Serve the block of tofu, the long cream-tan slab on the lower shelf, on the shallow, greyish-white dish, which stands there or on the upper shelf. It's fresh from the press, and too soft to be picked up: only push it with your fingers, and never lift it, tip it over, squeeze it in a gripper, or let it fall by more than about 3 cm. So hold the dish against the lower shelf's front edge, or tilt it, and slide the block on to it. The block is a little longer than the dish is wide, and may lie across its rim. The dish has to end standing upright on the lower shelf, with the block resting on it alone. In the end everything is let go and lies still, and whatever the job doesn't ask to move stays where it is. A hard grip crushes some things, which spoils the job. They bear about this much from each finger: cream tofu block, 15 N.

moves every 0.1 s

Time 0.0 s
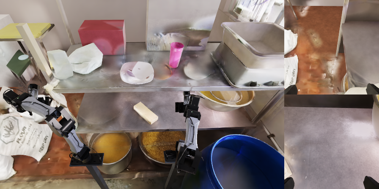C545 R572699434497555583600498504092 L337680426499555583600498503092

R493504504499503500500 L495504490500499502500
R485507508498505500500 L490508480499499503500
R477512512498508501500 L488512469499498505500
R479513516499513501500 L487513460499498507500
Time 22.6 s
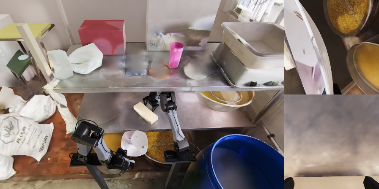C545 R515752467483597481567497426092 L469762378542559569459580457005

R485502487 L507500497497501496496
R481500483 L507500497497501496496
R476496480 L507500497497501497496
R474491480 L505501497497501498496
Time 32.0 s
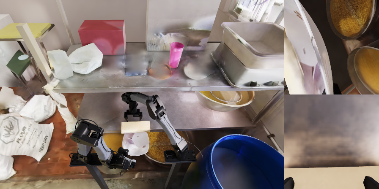C545 R484750433504595470600498505092 L472760378545557569463582456005

R501501494496500500500 L501488505505500497496
R501501494497500500500 L501489505505499498496
R501501494497500500500 L501491505504499498496
R501501494 L502492505504499498496
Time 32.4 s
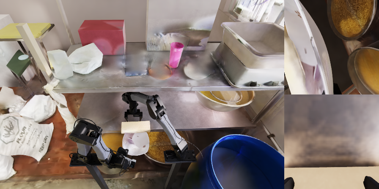C545 R484750433503595469600498505092 L471759378546557568464582456005

R500501494 L501493504504499498496
R500501495 L501493504504499498496
R500500495 L501493504504499498496
R500500495 L501493504504499498496
R500500496 L502494504504498498496
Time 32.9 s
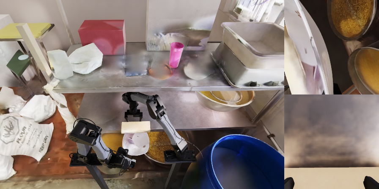C545 R485751432503595468600499505092 L471759378546557568464582456005

R500500497 L501494505504498498496
R500500497 L501494505504498498496
R500500497 L501494505504498498496
R500500497 L501494505504498498496
R500500497 L501494505504498498496
L501494505504498498496
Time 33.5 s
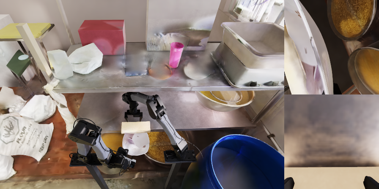C545 R484751432503594467600499504092 L472759378546557568463582456005

L501494505504498498496
L501494505504498498496
L501494505504498498496
L500494505504498498496
L500494505504498498496
L500494505504498498496
L500494505504498498496
R499500499 L499493506505497498496
R499500497 L499492507506497498496
R499500495 L499492507507497497496
R499500494 L499491507508496497496
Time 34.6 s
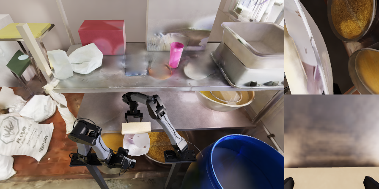C545 R485751430504594465600498505092 L472759378547557567463582456005

R498500495501501501500 L498490508509496497496
R497499496 L497489509509495497496
R497499499502502501500 L497490509509495497496
R496499501503502501500 L496490510509495497496
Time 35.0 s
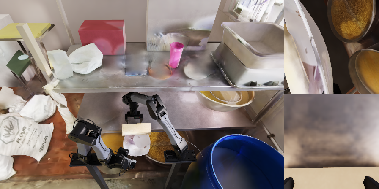C545 R486751428504593465600497505092 L473759377548557567463582457005

R496499503503502501500 L496490510509494497496
R496499503503502501500 L496490510509494497496
R496499503503502501500 L496490510509494497496
R496499504503502501500 L496489510509494497496
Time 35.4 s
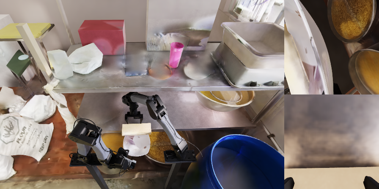C545 R485751427504594465600497505092 L473759377548557567463582457005

R496499504503502501500 L497489511509494496496
R497499505502502501500 L497489511509494497496
R497499504 L497488511509495497496
R498499503 L497488511509495497496
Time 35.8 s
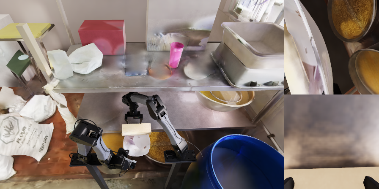C545 R485751428504594466600498504092 L473759377548556568463582457005

R498499503 L496488511508495497496
R499499503 L496488511509496497496
R499499502 L496488511509496497496
R499499502 L496488511509496497496
R499499502 L496488511509496497496
R499499502 L497488511509496497496
R499499502 L496488511509496497496
R499499502 L496488511509496497496
R499499502 L496488511509496497496
R499499502 L496488511509496497496
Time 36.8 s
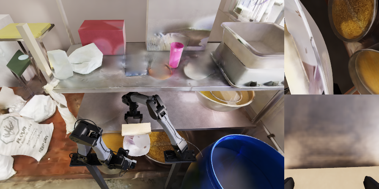C545 R485751428503594466600498503092 L473759377548556568464583457005

L496488510509496498496
L497489510509496498496
L497489510508496498496
L497489510508497498496
R502501500 L497489510508497498496
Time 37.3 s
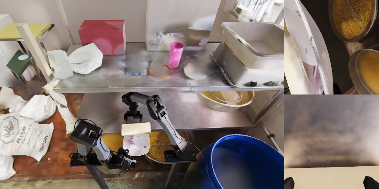C545 R484750428502594467600499503092 L473759377548556568465583457005

L497489510508497498496
R502501500 L497489510508496498496
R502501500 L497489509508496498496
R502501500 L498489509508496498496
R502501500 L498489510508496498496
R502501500 L498489509508496498496
R502501499 L498487511509496499496
R502500499 L498486513510496499496
R502499498 L498485514510496499496
R502499497 L498484516511496500496
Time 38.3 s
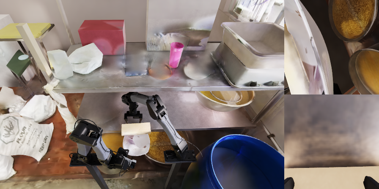C545 R484750429502594467600499504092 L472759378547556568464583457005

R502498496 L498484515511496499496
R502498495 L499484514511496499496
R503498493 L499483512510496498496
R502498493 L499483512510496498496
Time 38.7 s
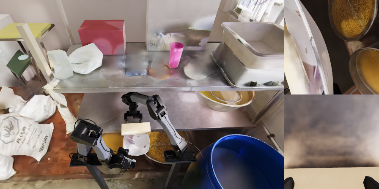C545 R484751429502595468600499504092 L472759378547556568463583457005

R502498493 L499483512510496498496
R502498494 L499483512510496498496
R502498494 L499484512510496497496
R501499494 L499485511510496497496
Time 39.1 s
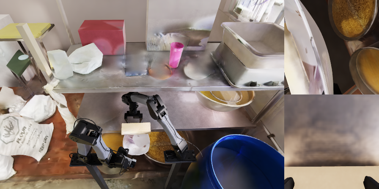C545 R484750429502595468600499504092 L472759379546556569463583458005

R501500495 L499485510510496497496
R501500495 L499485510510496497496
R501500495 L499485510510496497496
R501500496 L499486510510496497496
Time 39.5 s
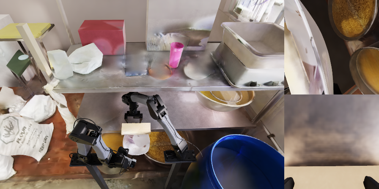C545 R485750428502595468600499503092 L472759379546556569463583458005

R500500497 L499486510510496497496
R500500497 L499486510510496497496
L499486510510496497496
L499486510509495496496
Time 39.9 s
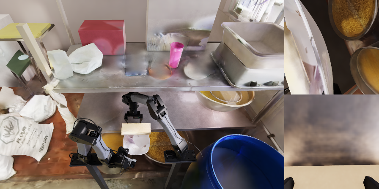C545 R485750428502594467600499503092 L472759379546556569462583458005

L499486510509495496496
L499486510509495496496
L499486510509495496496
L499486510509495496496
L499486510509495496496
R500500499 L498486511510495496496
R500500497501501501500 L498486512510495496496
R500500493 L498486513510495497496
R500499491 L497486514510495497496
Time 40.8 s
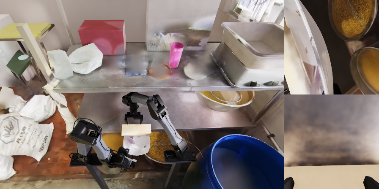C545 R486750425503594465600498503092 L473759378547556568462582458005

R497498492 L497485515510495496496
R496498492502501502500 L496486515510494496496
R495498493503502503500 L496486515510494496496
R495498495503502503500 L496486515509494495496
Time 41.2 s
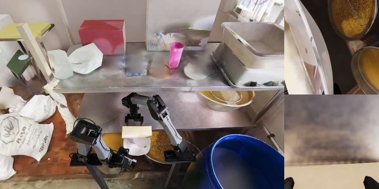C545 R486749420504593464600496503092 L473758379547556568460582460005

R494499495504502503500 L496487515509494495496
R494499495504501504500 L496487513508494495496
R494500493504501504500 L495488512508494495496
R494501492503501504500 L495488511507494495496
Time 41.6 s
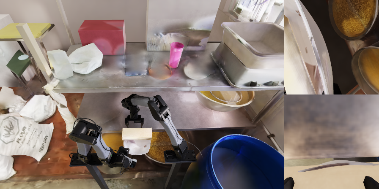C545 R487749416504594465600497502092 L473758379547556569461583460005

R493501489503501503500 L495489511507494495496
R493501486503501503500 L495490510507495496496
R494501487503501503500 L495490510507495496496
R494501489503502503500 L496490509507495497496
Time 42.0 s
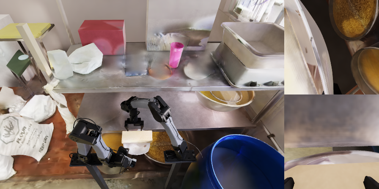C545 R487749409505593465600496503092 L473758379547555569462583459005

R494501494503502503500 L497490509507495497496
R494502496503502504500 L497490508506496497496
R493502498503502504500 L497490508506496497496
R493503496503501504500 L497490508506496497496
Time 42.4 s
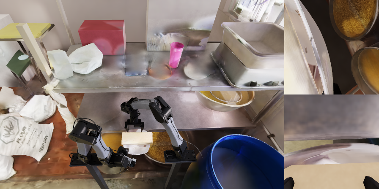C545 R487748407504594466600497501092 L472758379547555569462583459005

R493502494502500503500 L498490507506496497496
R493502494501499503500 L498491505506496497496
R493502498501500503500 L498491502506496498496
R494502503502501503500 L498491503506496498496
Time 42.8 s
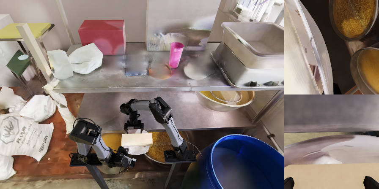C545 R487748404504594465600497503092 L472758379547556568463583458005

R495502505502501503500 L498491503506496498496
R495502506502501503500 L498491505507496499496
R495502506502501503500 L499491505507496499496
R496502506502501503500 L499491505507497499496
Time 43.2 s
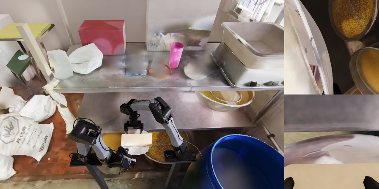C545 R486749404503594465600498502092 L472759379547556568463583457005

R496501506502501502500 L500490505507497499496
R497501506 L501490505507497498496
R498500506 L501489505507497498496
R498500505 L501490506507497498496
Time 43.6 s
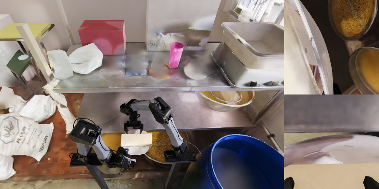C545 R486749404502594465600498502092 L472759379546556569464582457005

R498500505 L500490506507498498496
R498500505 L500490507507498498496
R498500505 L500490507507498498496
R499500505 L500490507507498498496
R499500505 L500490507507498498496
R499500504 L500490507507498498496
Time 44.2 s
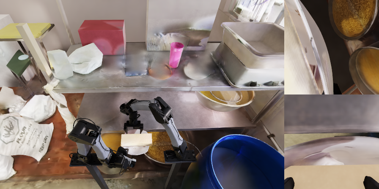C545 R485749404502594466600499502092 L472758379546556569464583457005

R499500503 L500491506507498498496
R499500502 L500491506507498498496
R500500502 L500492506506498498496
L500492506506498498496
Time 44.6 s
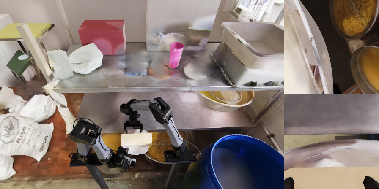C545 R485749405502594466600499502092 L472758379546555570464583458005

L500493505505498498496
L500493505505498498496
L500493505504498498496
L499493505504498498496
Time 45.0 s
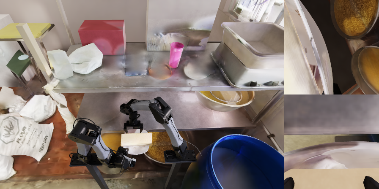C545 R485749405502594466600499502092 L472758379546554570464584459005

L499494505504498498496
L499494505504498499496
L498494505504498499496
L498495504504498499496
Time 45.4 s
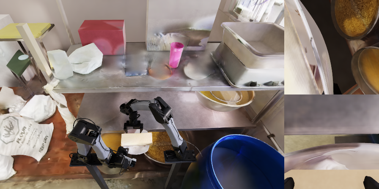C545 R485749405502594466600499502092 L472757379546554570465584459005

L498495504504498499496
L498495505504498499496
L498495505504498499496
R499496504 L498495505504498499496
R499492508 L498495505504498499496
R504480511506499501500 L498495505504498499496
R512471511511498500500 L498495504504498499496
R523463507517498498500 L498496504504498500496
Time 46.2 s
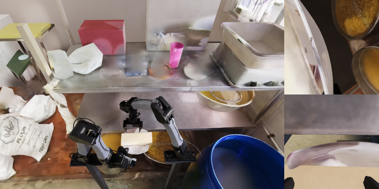C545 R484744408497596474600503502092 L472757379546553571465585459005

R531459503520497497500 L498496504503498500496
R542469499518498495500 L498496504503498500496
R546480498515499494500 L498496504503498500496
R547489497512499494500 L498496503503499500496
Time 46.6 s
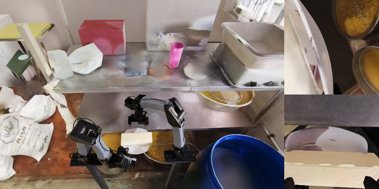C545 R495731408497600491600504504092 L472757380546553571465585460005

R547493499510499495500 L499493504
R547495500509499496500 L498490504502499500496
R548495502509500497500 L499487504501500500496
R547495503508499497500 L499484504
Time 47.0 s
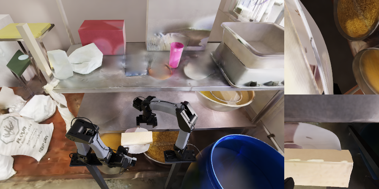C545 R510728406498600499600502504092 L473754379548552571468585459005

R546495502508499498500 L498482505500501503496
R546496501507498498500 L496482506499502505496
R533499501505498497500 L496489505499502506496
R533499500505498496500 L498490505499502506496
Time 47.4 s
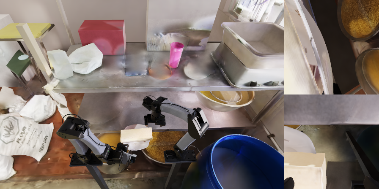C545 R521724406496600507600504503092 L473747381548551571470586459005

R538500498504497495500 L499490506499503507496
R548499496504498495500 L500485507498503506496
R551495496505498496500 L502482513498503504496
R551496494504497495500 L505482517499502503496
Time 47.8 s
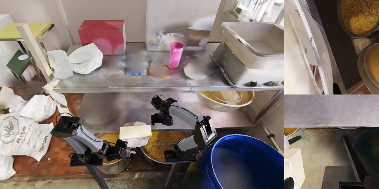C545 R534722406495599515600505501092 L471742386546552572468585458005

R551498492503496494500 L506485519499503503496
R536502493501496494500 L508491526498503503496
R520504494499495494500 L511495531497503501496
R508507495497495495500 L515496525496504499496
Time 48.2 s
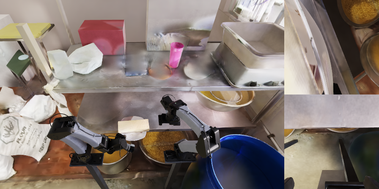C545 R544720405496598519600504502092 L466741397536555575464583457005

R505508496497496495500 L522495526497505495496
R505508497497498496500 L528494528497507492496
R505508497497499496500 L533493524496508490496
R504506498497499497500 L533492529497507489496
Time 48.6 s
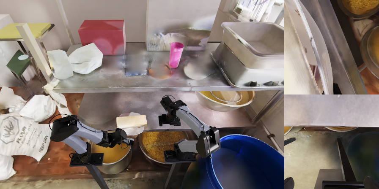C545 R544720405497598518600502504092 L464742406530558576462580454005

R502504499498500497500 L537489533498508487496
R501503500 L542485529499509485496
L544481534500509483496
L546478537501509482496
